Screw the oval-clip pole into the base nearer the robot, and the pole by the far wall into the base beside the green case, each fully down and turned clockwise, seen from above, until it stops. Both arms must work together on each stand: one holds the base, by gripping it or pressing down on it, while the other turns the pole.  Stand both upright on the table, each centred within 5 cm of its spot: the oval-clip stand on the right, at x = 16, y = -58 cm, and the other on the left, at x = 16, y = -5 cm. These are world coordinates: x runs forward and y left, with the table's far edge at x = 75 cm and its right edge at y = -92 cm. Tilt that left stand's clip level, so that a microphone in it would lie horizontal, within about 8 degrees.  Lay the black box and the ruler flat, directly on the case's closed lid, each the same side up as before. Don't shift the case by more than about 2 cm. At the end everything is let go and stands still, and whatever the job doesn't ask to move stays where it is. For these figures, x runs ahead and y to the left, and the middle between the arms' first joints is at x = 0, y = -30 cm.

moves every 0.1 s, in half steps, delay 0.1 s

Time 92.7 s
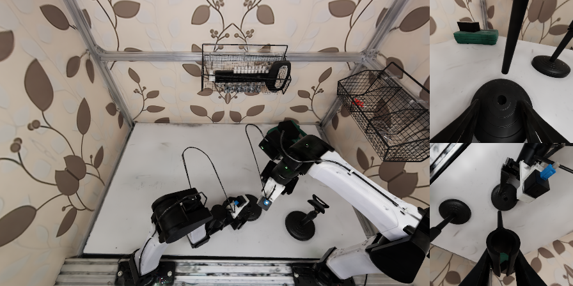C550 R545652322491599513416485553033 L535693322582528551553499415066

R447510470505476506490 L488540491497500510500
R468506484504486505490 L487540493494502512500
R484508495501492502490 L487540493494502512500
R496508498 L487540493494502512500
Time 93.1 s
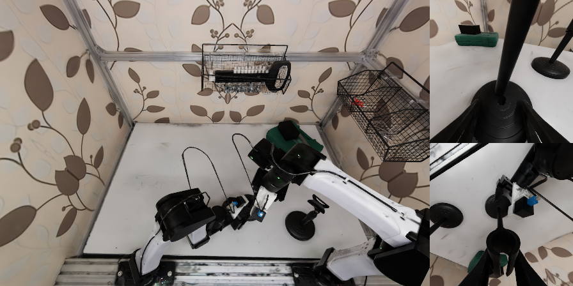C550 R538652318487598515412482544033 L535693322582526551553499415066

R500508500 L487540493494502512500
R500510500 L488540491493502513500
R500508500 L488540491493502513500
R502508499 L488540491493502513500
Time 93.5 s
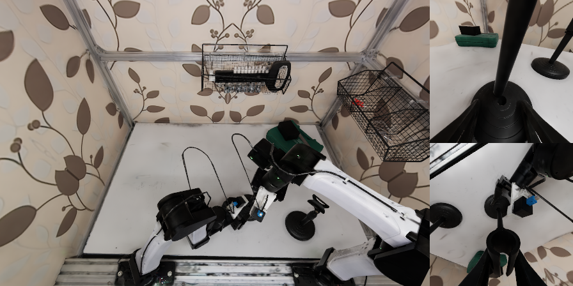C550 R538653319487598515412481544033 L535693322582525551553499415066

R500506497 L488538491493502513500
R502506499 L490534490493502513500
R500502500 L491534489493502513500
L493534490493502513500
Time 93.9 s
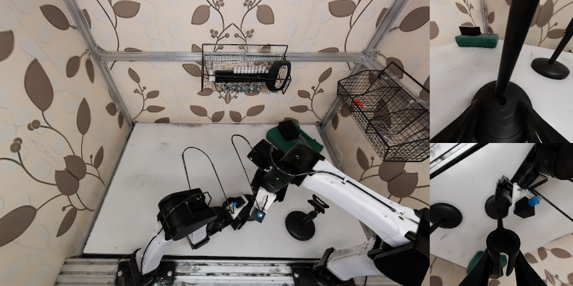C550 R538654318487598514412482543033 L535693322582524551553499415066

L491532492493502513500
L490532493493502513500
L491532492494502512500
L494530492494502512500
L494530492494502512500
L492530493494502512500
L492532493494502512500
L492532493494502512500
L494530492494502512500
R493498498501498502490 L493532490494502512500
R486498495501496502490 L493532490494502512500
R489498496 L492532493494502512500
R490498497 L492530493494500512500
R493498500 L492530493494502512500
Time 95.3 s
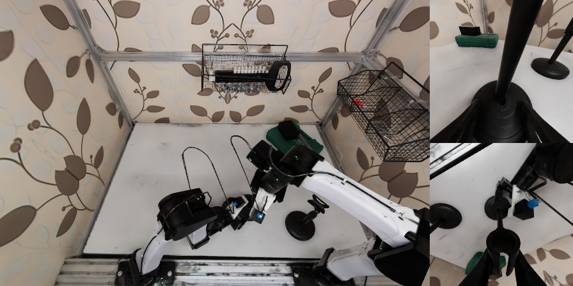C550 R538654318487598514411482542033 L535693322582524551553499415066

R493498500 L492532493494502512500
R493498500 L491530494494500512500
R493498500 L494532492494502512500
R496498501 L492532493494502512500
R497498502 L492530493494500512500
L491532492493502513500
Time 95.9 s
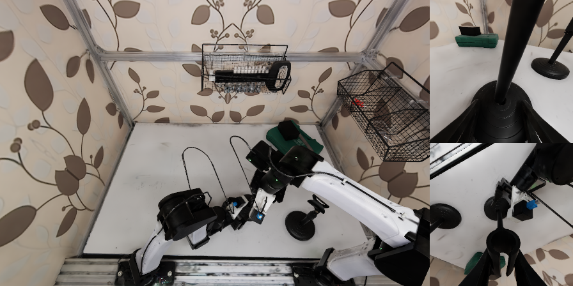C550 R537653318486598514411481542033 L535693322582524551553499415066

L492532493494502512500
L491530494494500512500
L492530493494502512500
L492532493494502512500
L492530493494500512500
R500506497 L494530492494502512500
R500510497 L492532493494502512500
R504514495 L491530494494500512500
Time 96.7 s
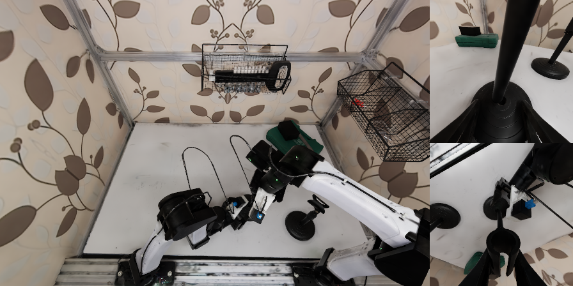C550 R537653318485598515411480541033 L535693322582524551553499415066

R507518490 L491532492494502512500
R513522485 L492530493494502512500
R517518482 L492530493494500512500
R518510481 L494530492494502512500
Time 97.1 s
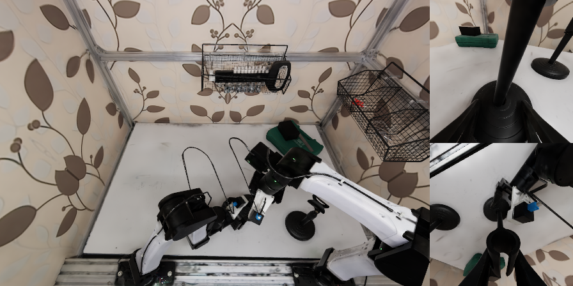C550 R537656317486598514411482541033 L535693322582524551553499415066

R521508479 L492530493494502512500
R515508486498500497490 L491530494494500512500
R510508493495500494490 L492532493494502512500
R498508504490500490490 L492530493494502512500
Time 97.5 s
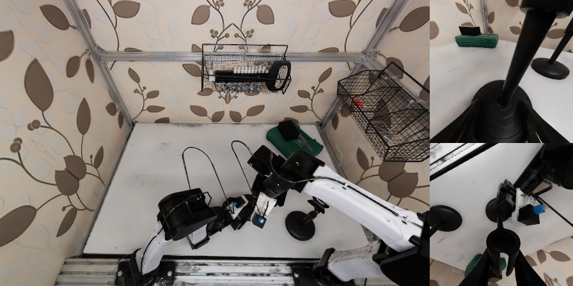C550 R538656316486598514411481541033 L535693322582524551553499415067

R490506510486500485490 L492530493494500512500
R485506517485500484490 L494530492494502512500
R487506515483500485490 L492530493494502512500
R488504514486518488490 L491530494494500512500
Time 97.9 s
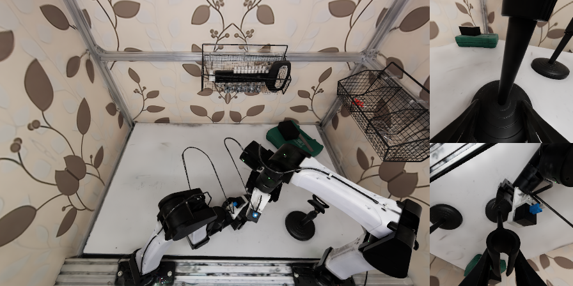C550 R535657319493600507410491542033 L535693322582524551553499415067

R488504514488536491490 L492532493494502512500
R491504512492572496490 L492530493494502512500
R493506510496602498490 L492530493494500512500
R495506506500608500490 L494532492494502512500
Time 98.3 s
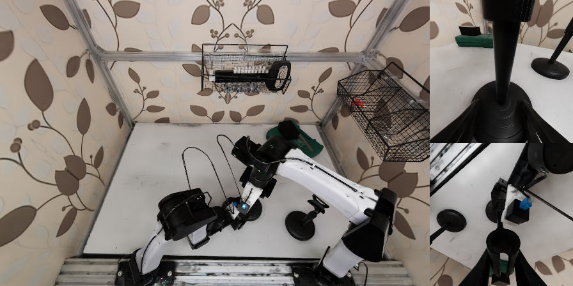C550 R533657321498600504423496563033 L535693322582524551553499415067

R496506505500604500490 L492530493494502512500
R498506504500572500490 L491530494494500512500
R500506503499546498490 L491532492493502513500
R503506500500524497490 L492530493494502512500
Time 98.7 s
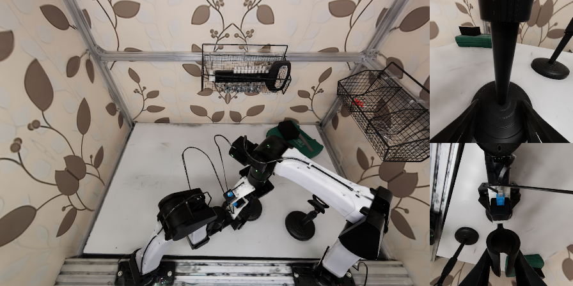C550 R532657322499600505453495588033 L535693322582524551553499415067

R503506500500514497490 L492530493494500512500
R504506499499508496490 L494530492494502512500
R504506499499506496490 L492530493494502512500
R504506499 L491530494494500512500
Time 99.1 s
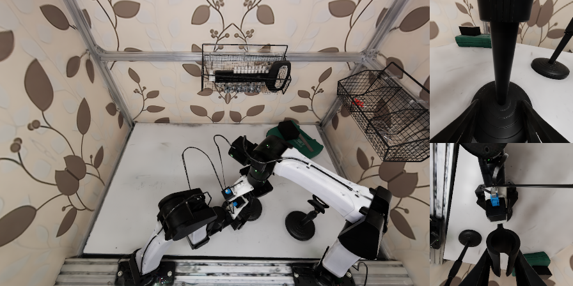C550 R532657322499600506458495590033 L535693322582524551553499415067

R504506499 L492530493494502512500
R504504499 L492530493494502512500
R504504499 L492530493494500512500
R503504500 L492530493494502512500
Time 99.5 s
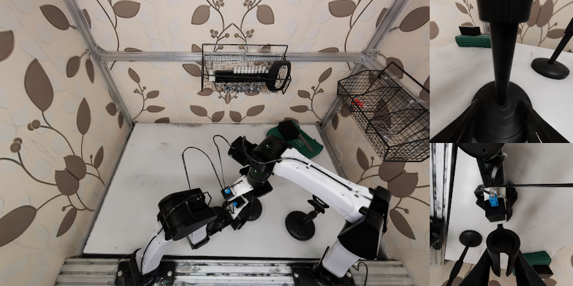C550 R532657322500600506459495591033 L535693322582524551553499415067

R503504500 L492530493494502512500
R501504502 L491530494494500512500
R503504500 L494530492494502512500
R501506502500520500490 L492530493494502512500
R501508504498540501490 L492530493494500512500
R501510504498572501490 L492532493494502512500
R502510506498596501490 L492530493494502512500
R503510508498612501490 L491530494494500512500
